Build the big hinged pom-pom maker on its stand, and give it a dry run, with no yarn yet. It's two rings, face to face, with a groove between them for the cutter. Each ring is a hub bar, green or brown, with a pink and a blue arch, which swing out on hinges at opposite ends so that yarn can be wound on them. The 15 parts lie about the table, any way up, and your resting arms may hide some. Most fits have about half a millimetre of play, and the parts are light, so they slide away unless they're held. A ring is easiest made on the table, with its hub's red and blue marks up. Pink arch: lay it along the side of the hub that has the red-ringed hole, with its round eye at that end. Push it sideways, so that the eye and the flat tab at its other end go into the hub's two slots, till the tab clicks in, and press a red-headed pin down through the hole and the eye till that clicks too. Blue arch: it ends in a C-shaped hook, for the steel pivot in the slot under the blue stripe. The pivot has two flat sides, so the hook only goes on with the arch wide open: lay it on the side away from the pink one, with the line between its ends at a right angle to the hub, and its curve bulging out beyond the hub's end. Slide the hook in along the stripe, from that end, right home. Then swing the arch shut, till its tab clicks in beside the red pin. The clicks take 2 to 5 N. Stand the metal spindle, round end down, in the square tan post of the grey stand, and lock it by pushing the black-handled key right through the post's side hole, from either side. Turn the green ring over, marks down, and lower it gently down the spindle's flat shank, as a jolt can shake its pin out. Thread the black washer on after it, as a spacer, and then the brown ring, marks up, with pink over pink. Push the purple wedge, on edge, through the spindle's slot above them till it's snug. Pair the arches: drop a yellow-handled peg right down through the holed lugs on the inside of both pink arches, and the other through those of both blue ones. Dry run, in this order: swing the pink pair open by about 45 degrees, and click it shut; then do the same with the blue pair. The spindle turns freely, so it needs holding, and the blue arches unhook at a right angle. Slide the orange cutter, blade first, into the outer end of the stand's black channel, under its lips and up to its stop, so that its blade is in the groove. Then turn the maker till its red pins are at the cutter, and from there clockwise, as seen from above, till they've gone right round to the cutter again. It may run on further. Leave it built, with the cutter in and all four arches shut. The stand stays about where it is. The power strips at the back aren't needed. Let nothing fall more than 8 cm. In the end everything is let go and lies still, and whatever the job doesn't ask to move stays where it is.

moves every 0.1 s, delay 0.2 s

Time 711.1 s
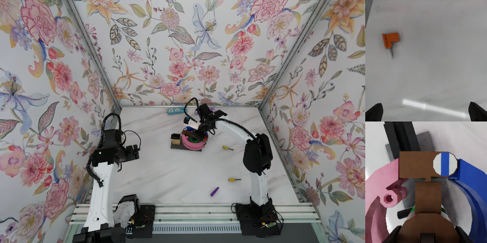C551 R520696386461591517541501591054 L432676344493589545597495525090

R500505500
R500506500
R500506500
R500506500
R500504500
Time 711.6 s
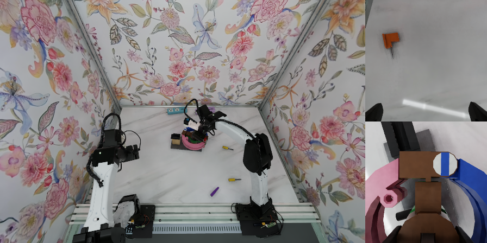C551 R520697386461590517541501591054 L432676344493589545597495525090

R500503500
R500502500
R500502500
R500502500
R500502499
R500502499
R500502499
hold
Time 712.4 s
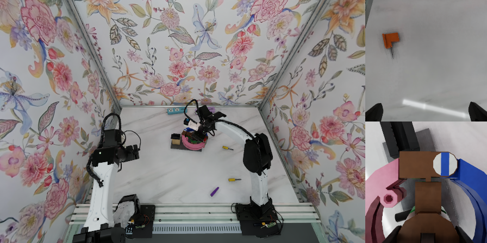C551 R520698386461590517541500591054 L432676344493589545597495525090

hold
R500501499500500500538
R500501499500500500538
R500501499499500500531
hold
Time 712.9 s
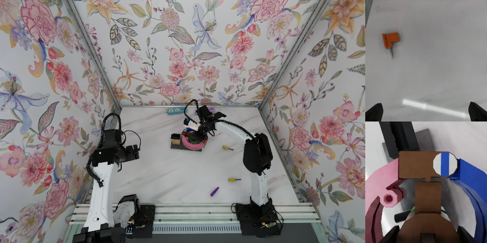C551 R520698386461590517541500591059 L432676344493589545597495525090

R501502499
R501502499
R501502499
R501502499
R501502499
R501502499
R501502499
R501502499
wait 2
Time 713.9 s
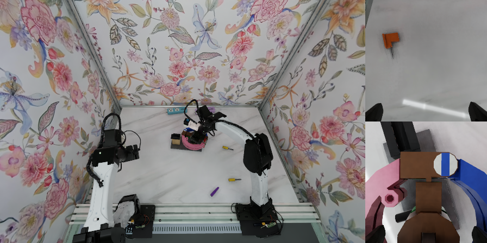C551 R520698386460590517541500591090 L432676344493589545597495525090

hold
R501494500
R503488499
R505474498
R508463497501499500500
R518461490501494499500
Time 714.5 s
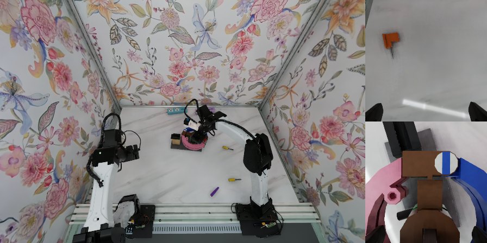C551 R520697385461590516541501591090 L432676344493589545597495525090

R527465482501489499500
R535477472500484498500
R537488467499480497500
R532499465498480497500
R528505462498478497500
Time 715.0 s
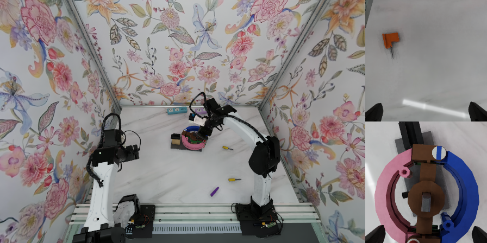C551 R528683383459590516533499594090 L432676344493589545597495525090

R527506460498478497500
R525504461499479498500
R523503460499479499460
R522505457499478499460
R521507457499479499461
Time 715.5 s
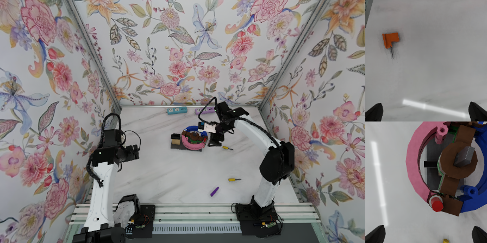C551 R540683370460591506511499599081 L432676344493589545597495525090

R519510454498479498481
R518511453498479499490
R516512454498479499500
R514515453498479499500
R512517452498479499500
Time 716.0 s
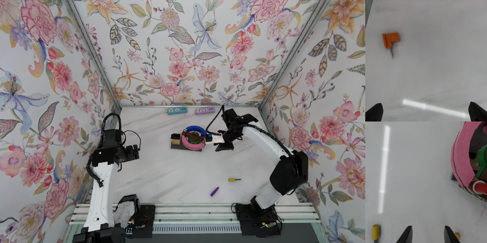C551 R547685357460592498490498599033 L432676344493589545597495525090

R511518452498480498500
R508520453498480498500
R504522452498480498500
R503525453497480498500
R501528456498480498500
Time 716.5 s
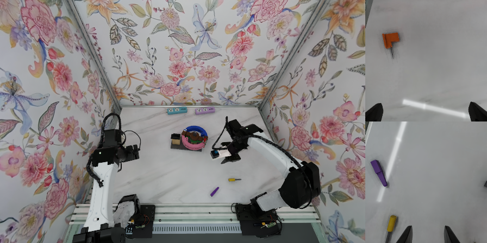C551 R552689341463592490468497595033 L432676344493589545597495525090

R499530459499481498500
R497531461499482499500
R499522473500487499500
R498521480500490499500
R497521484501491499500
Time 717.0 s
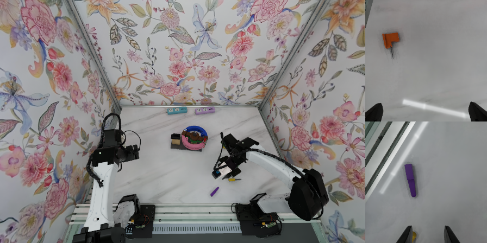C551 R552700323468592479444500583033 L432676344493589545597495525090

R497524481499491498500
R499522483499492498500
R499518487500494498500
R501517488499495498500
R502516490499496497500
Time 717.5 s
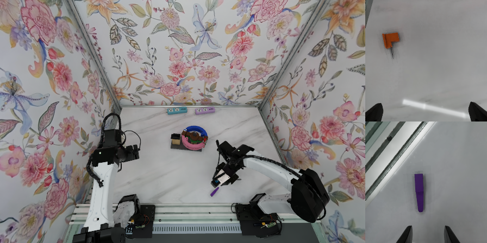C551 R550706318470592477436499577033 L432676344493589545597495525090

R503515491499497497500
R503515491498498497500
R504517491498498496500
R504517491498499496500
R505514492497499496500
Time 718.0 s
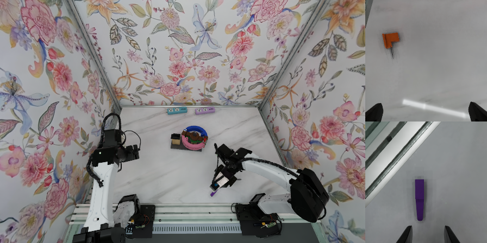C551 R548709316469592477433496574033 L432676344493589545597495525090

R506512492497500496500
R506510493497500495500
R507510492497500495500
R507510492496500495500
R508510492496500495500
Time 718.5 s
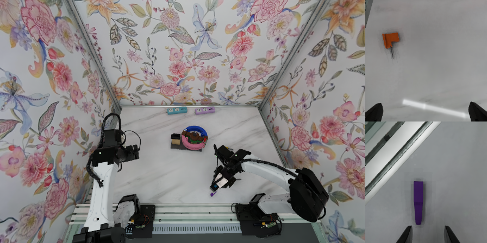C551 R547711316469592478432495573033 L432676344493589545597495525090

R508510492496500495500
R508510492496500495500
R508509492496500495500
R508509492496500495500
R508509492496500495500
R508509492496500495500
R508510492496500495500
R507508493497500495500
R506506494498500496500
R504503496499500497500
R504503496499500497500
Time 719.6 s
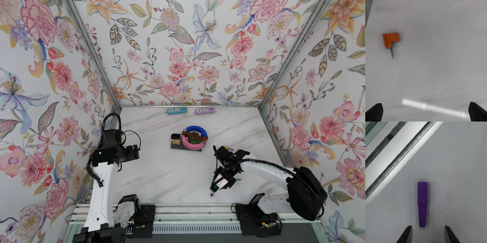C551 R548712315471592476432498573033 L432676344493589545597495525090

R504503496499500497500
R504503496499500497500
R504503496498500497500
R504503496498501497500
R504503496
R504503497
R504503497
R504503496
R504503497
R504503497
R504502497
R504502497
R504502497
R504502497
R504502497
R503502497
R503502497
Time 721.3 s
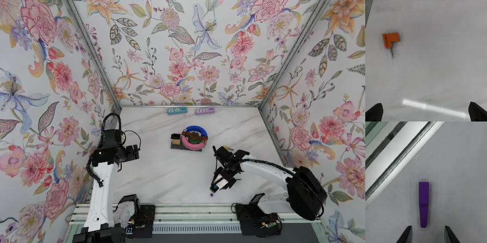C551 R548713315472593476432499573033 L432676344493589545597495525090

R502502498
hold
hold
R499507498500499500493
R499513497500499500493
R498512498
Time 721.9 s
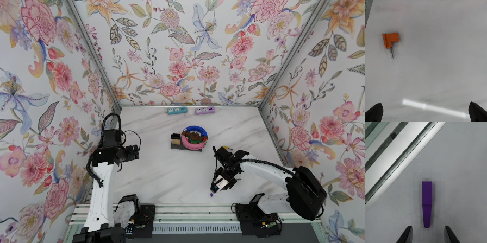C551 R549713314473593475432500574033 L432676344493589545597495525090

R496511502
R493509504503500502500
R494510504502500502500
R494510503
R494509504502500502500
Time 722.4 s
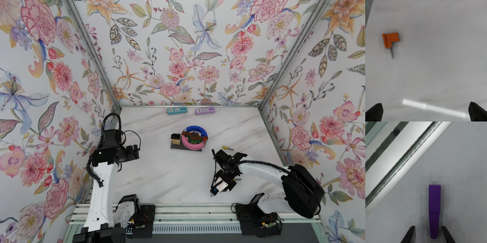C551 R550718312475593473432503573026 L432676344493589545597495525090

R494506504502500502500
R494505504502500502500
R494506504502500502500
R495505503502500502500
R496503503
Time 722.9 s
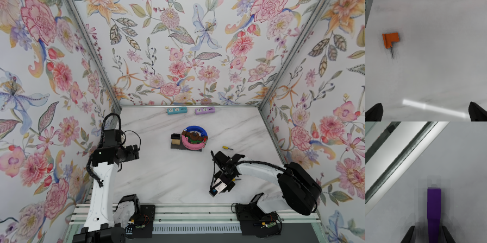C551 R549721312475593473432503573026 L432676344493589545597495525090

R496500504502500502500
R496500504502500502500
R496500503
R496500503
R497500503
R497500503
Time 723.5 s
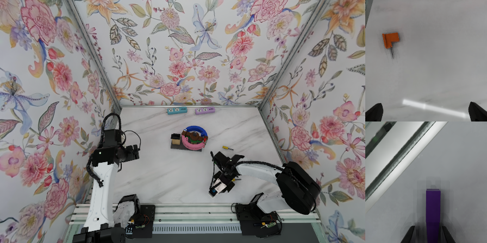C551 R549722312475593473432503573026 L432676344493589545597495525090

R497500503
R497500503
R497499503
R497500502
R497500502
R498500502
R498499502
R498499502
R498499502
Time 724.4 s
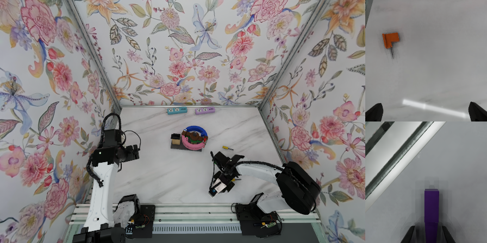C551 R549722312474593474432502573026 L432676344493589545597495525090

R498499502
R498499502
R498499502
R498499501
R498499501
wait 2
R499499500500500501474
R499499500500500501474
R499499500500500501490
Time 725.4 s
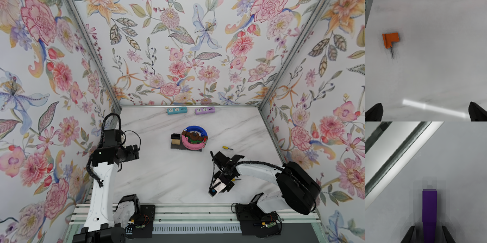C551 R548722313474593474432501573018 L432676344493589545597495525090

R499499500500500501490
R499499500500500501490
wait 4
R500493499 L507502499499503498460
R500486499 L514503499499505496460
R498475501501500502490 L529506498498510492464
R495466503501500502490 L541508497497514489485
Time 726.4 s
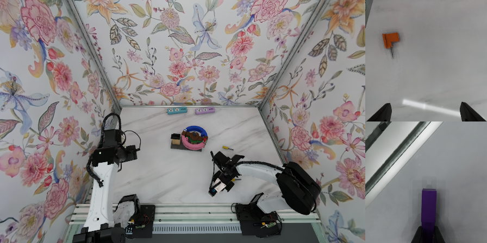C551 R548722313473593475432501573011 L432676344493589545597495525072

R494470504 L538509496497513489492
R490477508503500506490 L540511494496513488500
R487484511504500509490 L542512493495513487500
R486487512505500510490 L540510494496512488500
R478486519508500514490 L542510495496513487500
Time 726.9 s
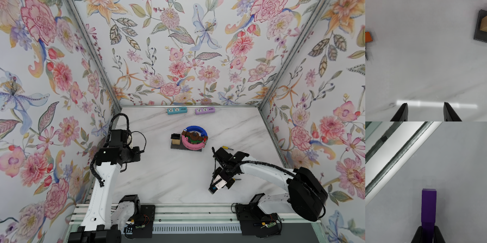C551 R546713315469593479432494573010 L444678344508590543599486510036

R472486525511500518490 L544510496496514486500
R474487524510500517490 L539509497497512488500
R472488526512500518490 L542509497497513487500
R472489527512500519490 L545508498498514486500
R475490523511500517490 L540507498498512487500
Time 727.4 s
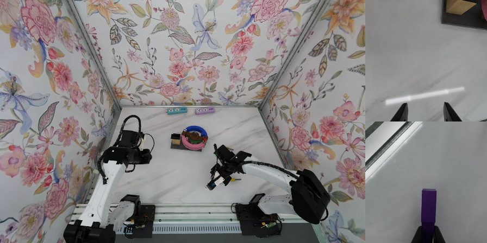C551 R540710321455588487435478573010 L458681342527589536596473494036

R473488526512501518490 L542507498497513487500
R470486528513501520490 L545506498497514486500
R473487525511501518490 L541505498498513487500
R471486528512501519490 L543506497498513486500
R469485530512501520490 L545505497498514485500
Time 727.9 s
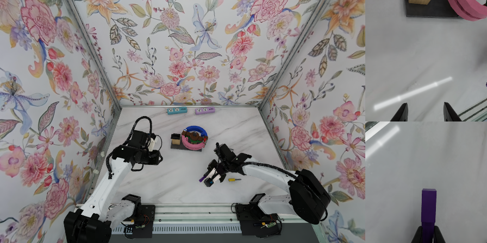C551 R532708328440580498441458569010 L473684341544586527590461479036

R474489526510502517490 L541504497498513487500
R473487528511502518490 L543504497497514486500
R471485529512502520490 L545504496498515485500
R474486527511502518490 L540503496498513487500
R478486523510502515490 L538506496498512488500
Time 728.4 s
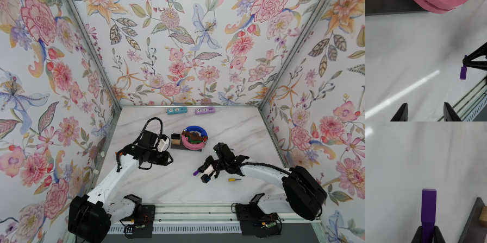C551 R525706335427568506450441564010 L485687341557580518581450468036

R482484520509501513490 L534504497499510489500
R485485517507501512490 L532506497499509490500
R489490512505501509490 L523504496498506492500
R493493509503501506490 L519504498499504494500
R495495507502501504490 L516505498499503496500
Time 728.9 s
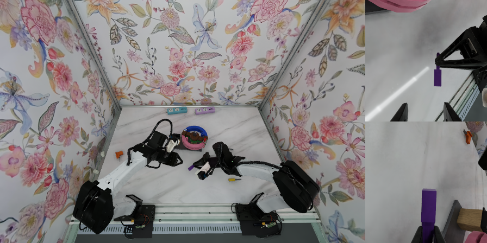C551 R518703341418555513461428557010 L499690340568573507569440459036

R496496506501501503490 L516508497499503497500
R496497506501501503490 L514509496498502497500
R497497506501501503490 L512509497498501497500
R497497506 L511508498
R497498505 L511508498
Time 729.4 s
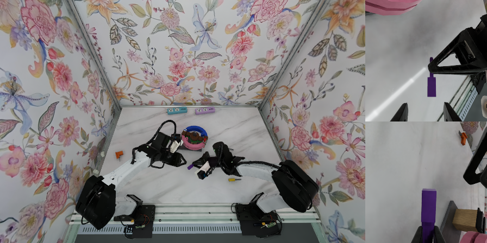C551 R517702342416553514463426556010 L503692341570571506566439457036

R497498505 L511508498
R497498505 L508506498
R498499505 L506505498
R498499505 L504504498
R498499505 L503504497
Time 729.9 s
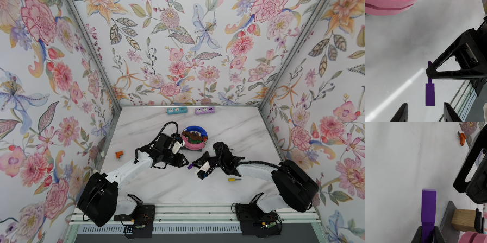C551 R517702342416552514463426556010 L506694341571570505565437458036

R498499505 L503505497
R498499505 L503505496
R498499504 L503505496
R498498502 L502505496
R499498501 L502505496
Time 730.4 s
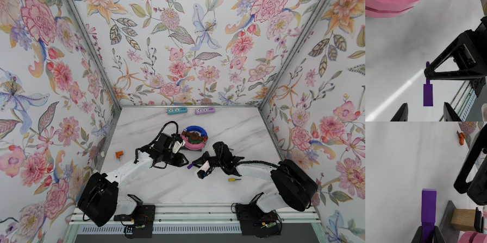C551 R516702343416552515464426556010 L506694341571570506565437458036

L502505497
L502505497
L502505497
L502505497
L502505497
L502504497
L502502497
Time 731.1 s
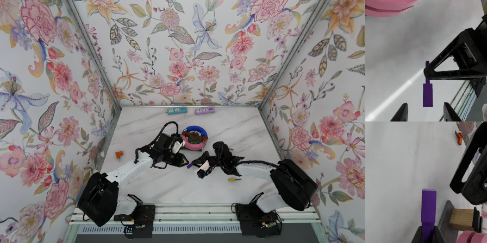C551 R516702343415551515465425556010 L506694341571570506565437458036

L502500498
hold
hold
hold
hold
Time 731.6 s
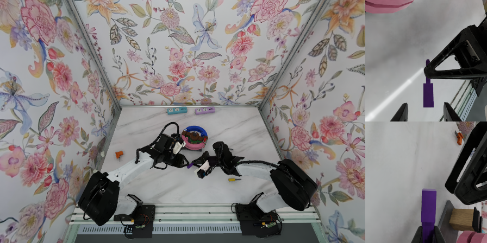C551 R516702343415551515465425556010 L507695340571570505565437458036

L503502499500501500495
L505504498500501500495
L508507499
L509509499
L506506502
L505505503
L505504505
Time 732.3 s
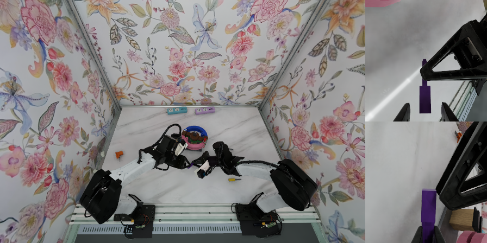C551 R516702343415551515465425556010 L509697339571570503564436457032

L505505504
L505506504
L505506504
L504505504
L503504503
